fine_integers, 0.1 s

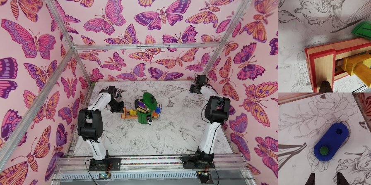R 563 -437 70, 56 -23 -79, -33 -94 3, 30. L 340 200 92, -2 -41 -91, -2 -91 41, 0. Camera -105 73 888, 62 0 -78, -2 -100 -1
56306,-43654,7027,28134,-4619,9424,3025,34038,20005,9162,27165,-320,-233,0

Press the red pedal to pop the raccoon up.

57535,-44182,6351,28390,-4335,10032,3098,34057,19456,10307,27186,-291,10,0
